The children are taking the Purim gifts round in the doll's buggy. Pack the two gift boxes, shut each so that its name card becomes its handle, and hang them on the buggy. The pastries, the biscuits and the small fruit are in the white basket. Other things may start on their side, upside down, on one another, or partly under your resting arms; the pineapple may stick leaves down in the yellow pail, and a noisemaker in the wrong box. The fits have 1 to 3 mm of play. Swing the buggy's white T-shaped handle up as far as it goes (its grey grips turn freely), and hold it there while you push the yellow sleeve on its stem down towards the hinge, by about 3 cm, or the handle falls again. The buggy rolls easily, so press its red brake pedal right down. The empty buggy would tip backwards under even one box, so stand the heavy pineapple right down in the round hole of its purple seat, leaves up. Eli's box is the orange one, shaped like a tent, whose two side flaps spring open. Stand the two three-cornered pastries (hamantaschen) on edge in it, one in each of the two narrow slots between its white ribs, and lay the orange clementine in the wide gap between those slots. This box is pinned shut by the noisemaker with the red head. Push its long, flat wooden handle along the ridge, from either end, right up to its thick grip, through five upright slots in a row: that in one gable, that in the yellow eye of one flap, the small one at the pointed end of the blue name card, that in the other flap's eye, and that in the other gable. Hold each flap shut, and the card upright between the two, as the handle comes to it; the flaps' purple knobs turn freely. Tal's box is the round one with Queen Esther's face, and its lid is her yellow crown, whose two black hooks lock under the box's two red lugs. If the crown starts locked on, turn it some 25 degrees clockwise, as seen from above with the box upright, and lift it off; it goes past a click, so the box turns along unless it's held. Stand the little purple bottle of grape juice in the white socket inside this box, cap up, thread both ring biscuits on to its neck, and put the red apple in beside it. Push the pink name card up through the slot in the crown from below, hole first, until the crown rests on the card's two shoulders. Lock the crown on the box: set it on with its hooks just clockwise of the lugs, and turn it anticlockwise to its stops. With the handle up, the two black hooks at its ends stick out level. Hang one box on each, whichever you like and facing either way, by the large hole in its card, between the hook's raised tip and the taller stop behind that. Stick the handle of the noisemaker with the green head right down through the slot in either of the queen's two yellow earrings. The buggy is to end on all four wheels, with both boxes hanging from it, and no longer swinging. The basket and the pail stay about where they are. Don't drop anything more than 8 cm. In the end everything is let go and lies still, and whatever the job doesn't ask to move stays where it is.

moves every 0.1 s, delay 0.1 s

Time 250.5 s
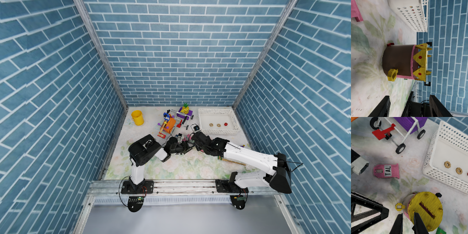C550 R545682349497572570592475529017 L537703345593524526525403502053

R518504489491527507506 L509506500498502490500
R516505488490526508505 L506502498500502493500
R516505487490526508500 L504497497500502495500
R516506487490526508500 L502493497500502496500
R515506487489526507500 L502494497500502497500
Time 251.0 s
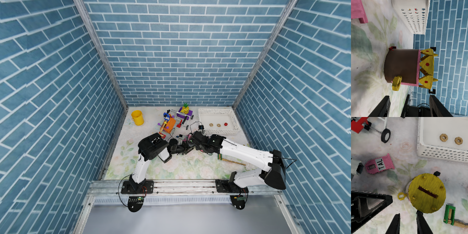C550 R548685345508580559599488504024 L539706347595518527517402505053

R516506488489525507500 L501496497499502497500
R516505488490524507500 L501497497499502498500
R514503490492519505500 L501498497
R513502490493517504500 L501500497
R512502491493517503500
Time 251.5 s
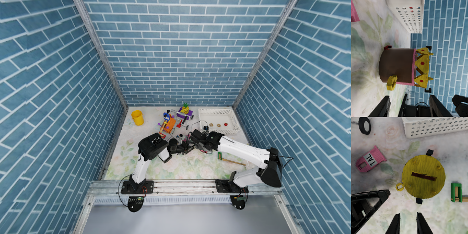C550 R550688342512588546598498479024 L539704347595515526515401504053

R513501492493516503500
R512501493493515502505
R512501493494514502505
R510500494496510500500
R510498496497507498500
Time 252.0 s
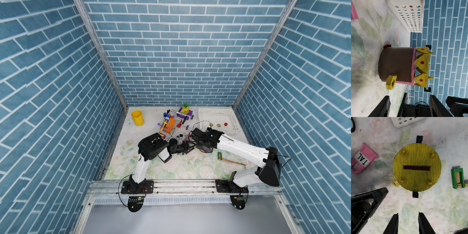C550 R552690339512592537593502464029 L539704347596515525515401505053

R510497498499504497500
R509497499499503497500
R509497499500502497500
R510497499500502497500
R508496500500502497500
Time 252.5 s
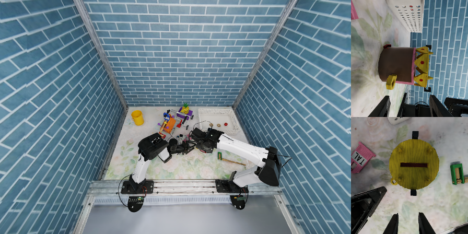C550 R552690338513593535592502461029 L539704347596515525515401505053

R507496501
R504497501
R503499501
R502499501
hold
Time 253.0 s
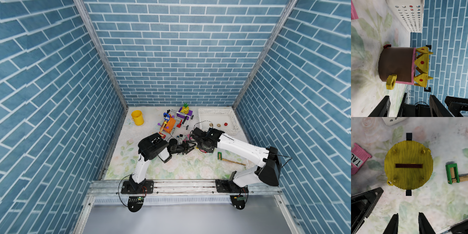C550 R554689338515593534591500459029 L539704347596515525515401505053

hold
hold
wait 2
R501507503
R503513507
R503513507
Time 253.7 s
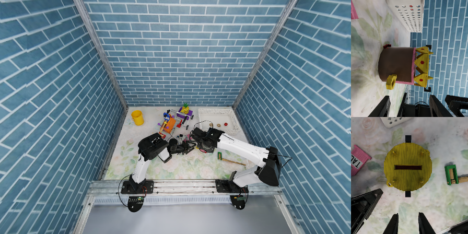C550 R554689339516592535591500459029 L540704347596515525515401505053

R502516507
R499516507
R500517506
R500516506
R499515505
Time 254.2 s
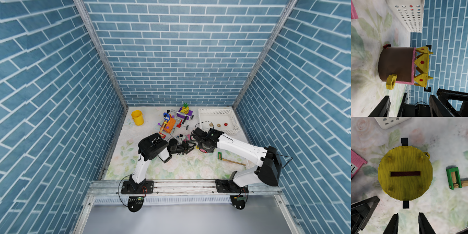C550 R556694341516592535590500457029 L540704347596515525515401505053

R499514505
R499515504
R499516504
R499514503
R498511502
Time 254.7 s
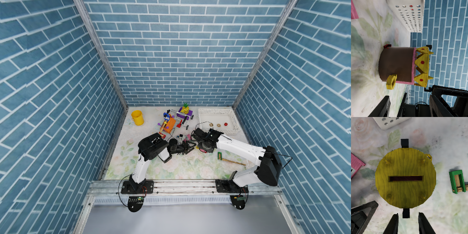C550 R557697342516592535590500457029 L540704347596515525515401505053

R498509502
R498508501
R499508500
R499508499
R499507499
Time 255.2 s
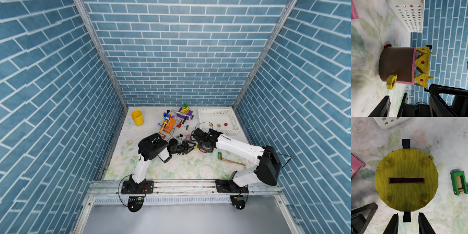C550 R557698343516592535591500458029 L540704347596515525515401505053

R499504499
R499502499
hold
hold
hold
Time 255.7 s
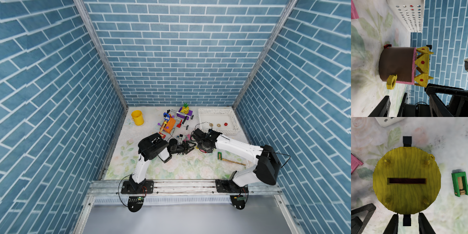C550 R557699343516592535591499459029 L540704347596515525515401505053

hold
R500500500500501500471
R500499500500501500471
R500499500500501500488
R500499501500501500491
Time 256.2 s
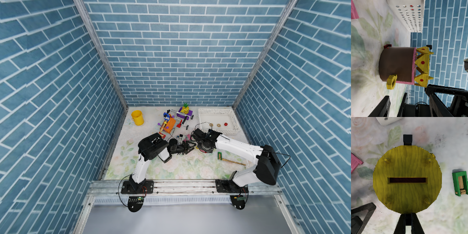C550 R556699343516593534591500459010 L540704347596515525515401505053

R499499501500501500491
R499499501500501500491
hold
hold
hold
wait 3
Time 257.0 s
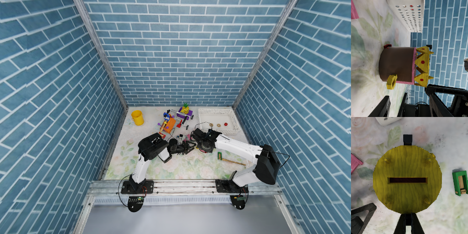C550 R556699343516593534591499459010 L540704347596515525515401505053

R500489500
R500478500 L500500500
R505465500499501501491
R512459498497502502491
R517463496496503502491
R527467493493504504491
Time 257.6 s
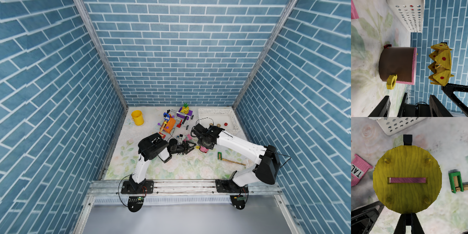C550 R556691345515593534590502457010 L540704347596515525515401505053

R535471492490505506491
R537474492489505507491
R538485491488505508491
R538495490487505510491
R530501490488503509491
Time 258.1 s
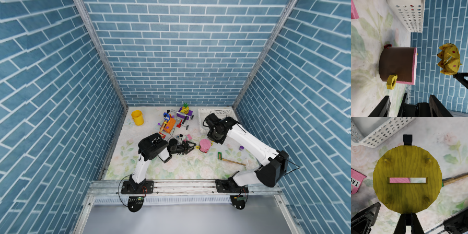C550 R570681347511597522582503442010 L540705347596516525515401505053

R524505491490501509491
R518508491491499509491
R511507491494498507491
R505505492496497505491
R497503492498495503491 L503503501
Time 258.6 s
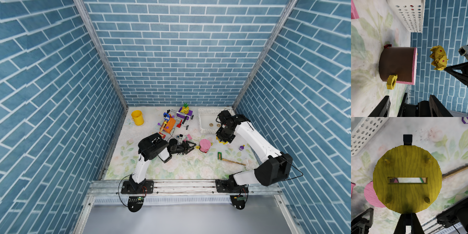C550 R582682346504599510575504434010 L540705347596516525515401505053

R497501493499495502491 L507506501
R497501493499495502491 L510508501500499499500
R498501493499496501491 L513505503
R498500494499497501491 L513500505502498497500
R499499496 L513496507502498497500
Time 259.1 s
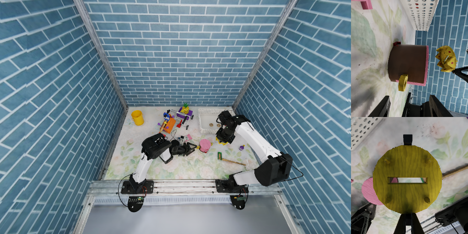C550 R581683345502600508577504437010 L542710346595519523517402507053

R500499498 L509492507502498497500
L509492506502498497500
L508495506501498497500
L508496505
L509497505
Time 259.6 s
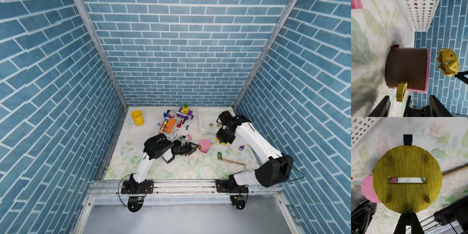C550 R581683344501600508578504438010 L545710347595517525517402505053

L510495506
L510494506
L507494505
L503496503
L502497503
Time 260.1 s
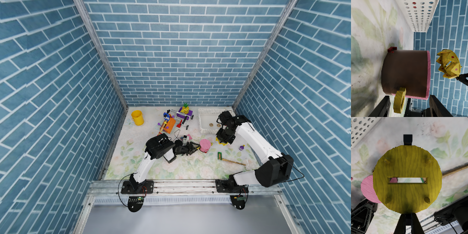C550 R581683344501600508578504438010 L548710348596516525516401504053

L502497503
L502497502
L501497502
L501498501
L500498500
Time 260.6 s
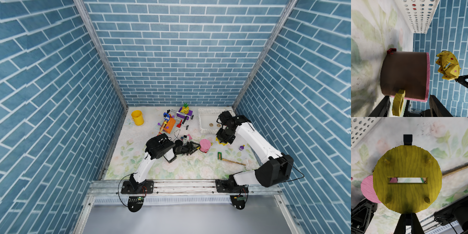C550 R581683344501600508578504438010 L548710348595516526515401505053

hold
hold
hold
L500499500501500500482
L500500500501500500482
L500500500501500500490
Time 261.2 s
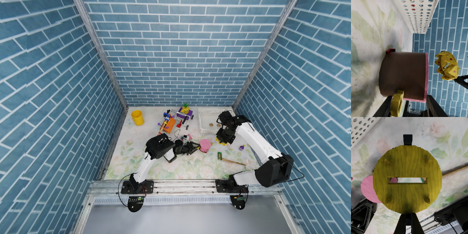C550 R581683344501600508578504438010 L548710348595515526514401505040

hold
hold
hold
L500500500500500500483
L500500500500500501483
L500500500500500501491
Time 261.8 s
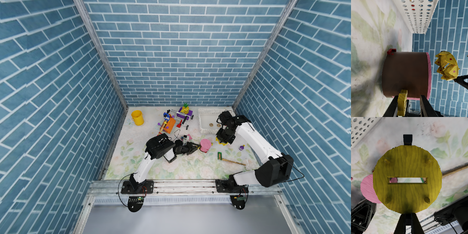C550 R581683344501600508578504438010 L548710348595515526514401505024

hold
hold
hold
L500500500500500500481
L500499500500500500481
L500499500500500500494
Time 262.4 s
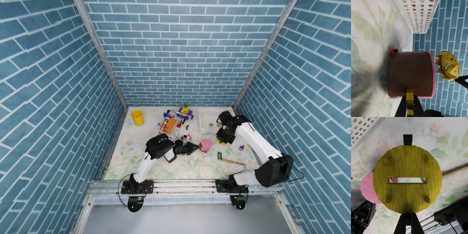C550 R581683344501600508578504438010 L548710348595515526515401505008

L500499500500500500493
L500499500500500500493
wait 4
L500491499
L500482499
L498473494504504500493
L495466488508508500493
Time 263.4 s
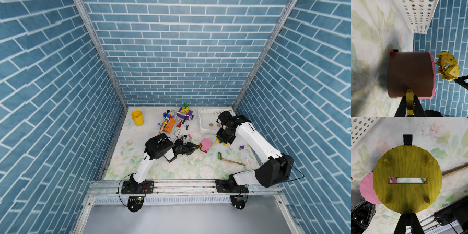C550 R581683344501600508578504438010 L548708348595516526516401506008

L493469482511511501493
L493475477512514501493
L494483478510513502493
L495489481509512502493
L496494487517510503493
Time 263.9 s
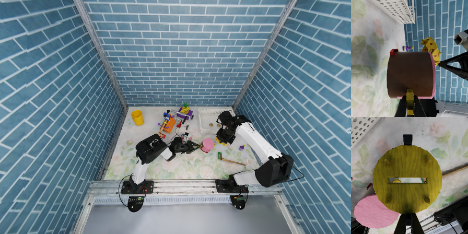C550 R581683344501600508578504438010 L547697342597515517516402492008

L496496492526508503493
L497497496539508504493
L497496497548509504493
L497494498557510505493
L497493498562510505493
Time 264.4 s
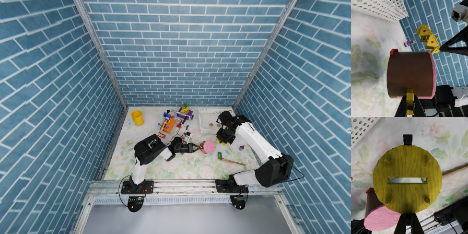C550 R581683344501600508578504438010 L547698340598517513521412456008

L497493499566510505493
L498493499568510505493
L498493499569511505493
L498492499569511505493
L498492498569511505493
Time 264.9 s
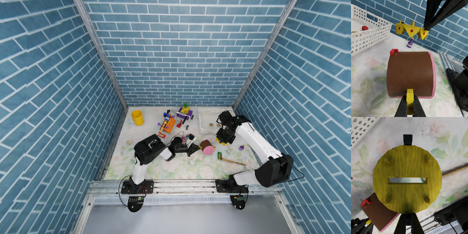C550 R581683344501600508578504438010 L547699340598517514518469407008

L498492498569511505493
L498492498569511505493
L498493498569511505493
L498493498567510505493
L498493498565510505493
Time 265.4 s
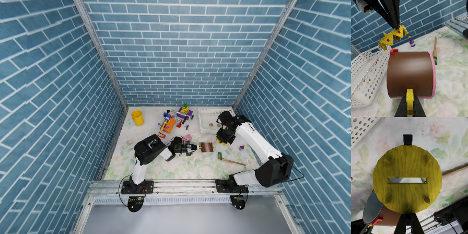C550 R581683344501600508578504438010 L547699340598517514505547412008

L498493498558509504493
L498493498552508503493
L497493495538509501493
L497494492527510499493
L496494486521513497493
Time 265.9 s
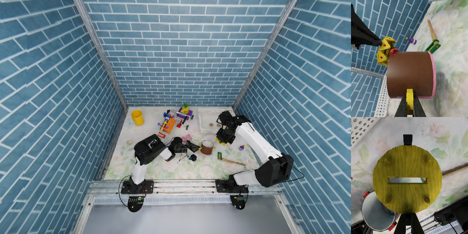C550 R581683344501600508578504438010 L547700340598516513491589455008

L495495482519516496493
L493497479519519496493
L493500477518521496493
L492502475518522496493
L492505474518523497493
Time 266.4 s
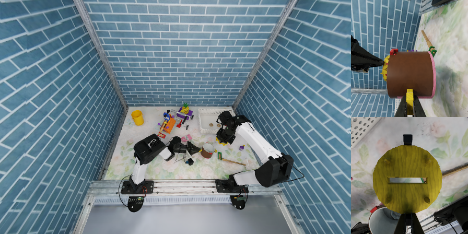C550 R581683344501600508578504438010 L546698335599512498488597480008

L493511476516521497493
L494516480513518498493
L495518485509514499493
L496515492505509499493
L497511496503506499493
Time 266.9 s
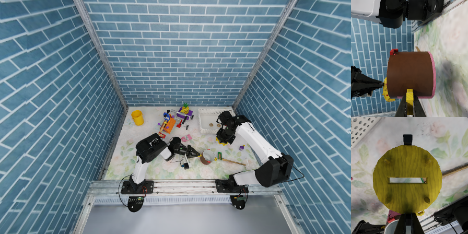C550 R581683344501600508578504438010 L545701328597512480487599500008

L498510499501504499493
L498510501500503498493
L498510501500503498493
L498510501
L498506501
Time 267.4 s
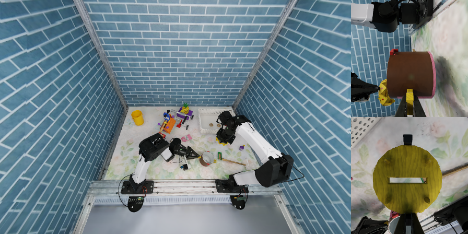C550 R581683344501600508578504438010 L544705327597513478487599502008

L498502501
L498501501
L498501501
L498502501
L498502501
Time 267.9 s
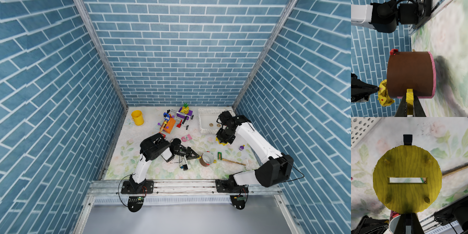C550 R581683344501600508578504437010 L545706327597512478488599503008

L498502501
L498502500
hold
hold
hold
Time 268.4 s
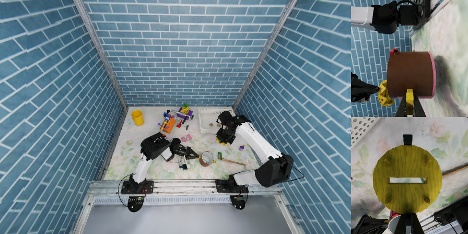C550 R581683344501600508578504437010 L544706327596511476490599503008

hold
hold
hold
L500504501
L500507501
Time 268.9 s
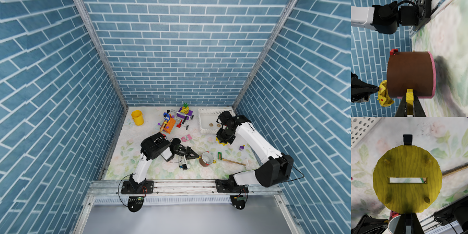C550 R581683344501600508578504437010 L544706327596511476489599502008

L501509501
L500509500
L501508500
L501507500
L501505500
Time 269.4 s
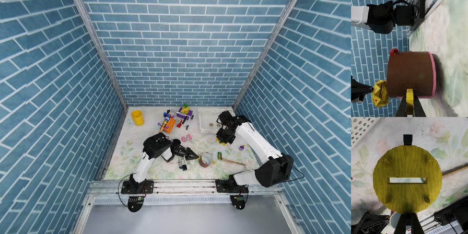C550 R581683344501600508578504437010 L544711327596512476488599501008

L501502500501499500514
L500500500501499500512
L500500500500499500510
hold
hold
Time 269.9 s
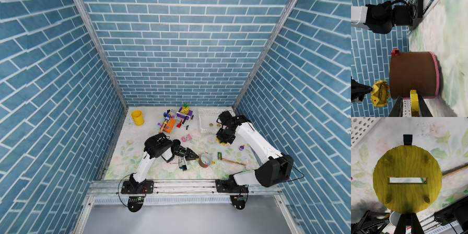C550 R581683344501600508578504437010 L544711327596511476489599502019

hold
L500501500500499501524
L500501500500499501524
L500501500500499501514
hold
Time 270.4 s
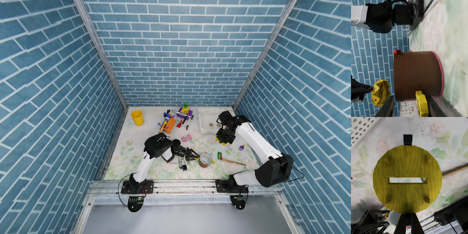C550 R581683344501600508578504437010 L544711327597511476489599502043

hold
hold
hold
hold
hold
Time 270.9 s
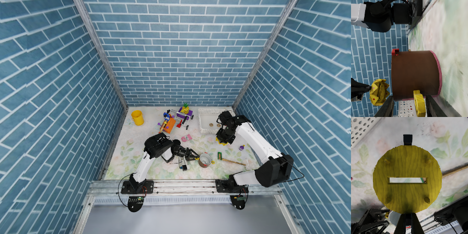C550 R581683344501600508578504437010 L544712328597512477488599501043

hold
L500498500
L500498500
L500498500
L500498500
L500498500
L500498500
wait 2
R496497498502498503491 L492498502
R492493496503497507491 L484497504
R484487492505495513491 L477491505
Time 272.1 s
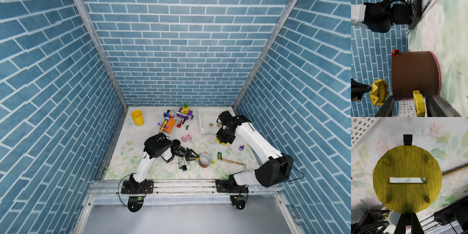C550 R581683344501600508578504438010 L543712327597512477488599502043

R477480488508492519491 L473485507
R472476485509490523491 L478480501494499500500
R469475485509489525491 L484478495488496501500
R468476485509488525491 L491482490481492502500
R468477486509488526491 L494484492477489502500
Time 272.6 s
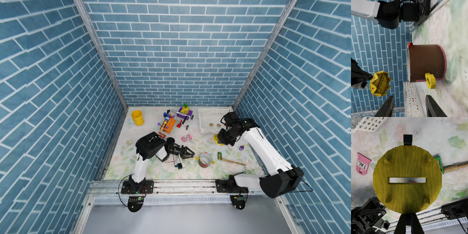C550 R574675339480597516579525445010 L534704329598510482489599498043

R467476487510488527491 L496481497475486502496
R467473488511488528491 L496476499474486501500
R465472488511487528491 L493469503473487499495
R465470488512487528491 L489466505472488498500
R465470488512487528491 L486466505470491498500
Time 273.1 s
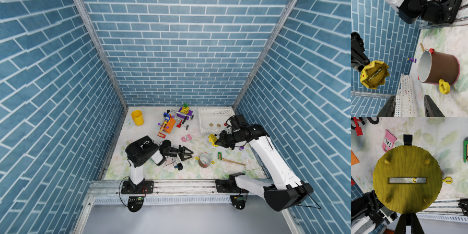C550 R564668333453586520574551456010 L531694325600506493492596472038

R465469488512487528491 L484466504468493498500
R472474492510489522491 L489478505474496499500
R473473493511489521491 L488480506474497500500
R473473492511489522491 L486480505472499499500
R476475492510491520491 L487481504476499499500
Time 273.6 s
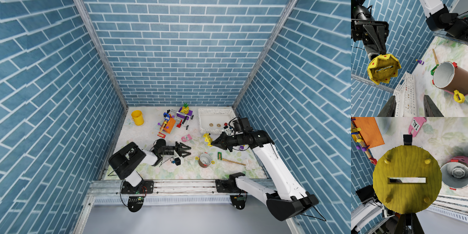C550 R556661329432570521563571468010 L526679325600499499500586449038

R474472490510490522491 L486475501476500497500
R472469489511489524491 L485475500474501497500
R476473491510490521491 L487480501476501498500
R475469490510490523491 L487477499475501496494
R473465489511489524491 L487475497473501495494
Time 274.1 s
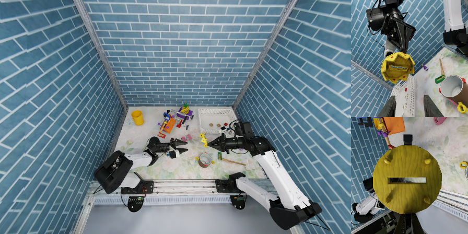C550 R549656325418554520549584478010 L520665326600491502508573432037

R478470490510490520491 L490483499477501496500
R478468490511490521491 L490480496477500493500
R479467490511491521491 L490480494475500492500
R477467487511490522491 L489474496475498488495
R478464487512490523491 L488465500476496484495
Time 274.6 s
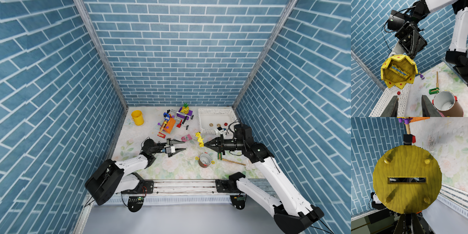C550 R542650322408535516533593486010 L516656322598483504513553416031

R479462488513490523491 L490466509476495482495
R481463489513491522491 L490469515476494482500
R487467491512493517491 L493477515481495486500
R489468491512494516491 L493478515484495486500
R491470491511494515491 L494479515486495487500
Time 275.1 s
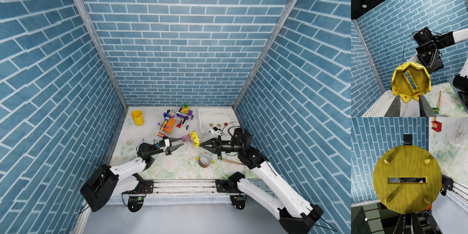C550 R535644319402516511516599493010 L512645323593467515525530408026

R491473490511494514491 L494478515487495487500
R493476492510495512491 L496482513490496489500
R492474490511495514491 L496481513491497489500
R490473488511494516491 L496479513491497489500
R491474488511495515491 L497482511493497491500
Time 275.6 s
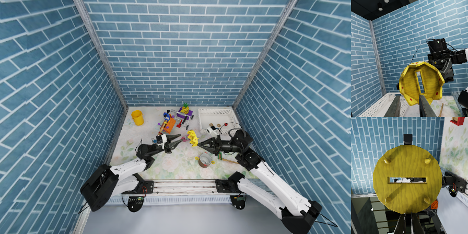C550 R531640316400505506504600498010 L510640326588459523532515407026

R493473490511496515491 L499485509495498493500
R498475493510498512491 L500489506497499495500
R500480495509499509491 L500490505499499496500
R501484496507499507491 L501490504499499497500
R501487496507499505491 L501491504
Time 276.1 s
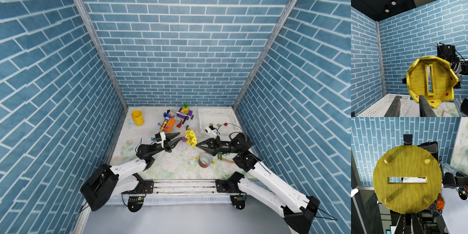C550 R529636314400494502494600503010 L509638328585456527534509407026

R501489495506499505491 L501493504
R501490495506499504491 L501498503
R501491496505499504491 L501501502
R501494497504499503491
R501496498503499502491
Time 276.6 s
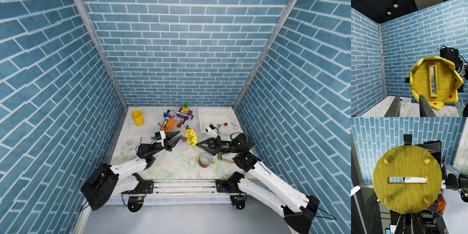C550 R529633314400491502491599506010 L510636329584454528535508407026

R500498498
hold
hold
hold
hold
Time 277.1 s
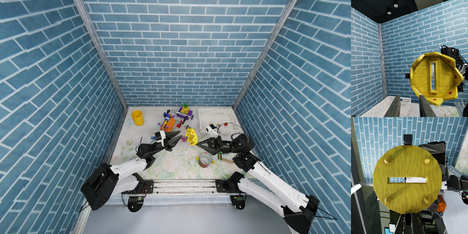C550 R529633314401489502490599508010 L510636329584454528535508407026

hold
hold
hold
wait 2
L506495500
L512490500501500500500
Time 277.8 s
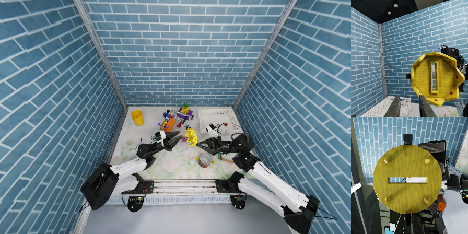C550 R529633313401490501490599508010 L510636329584454528535508407026

L517486502
L518487506
L515493508501497501500
L511497508501496502500
L508499507501496502500
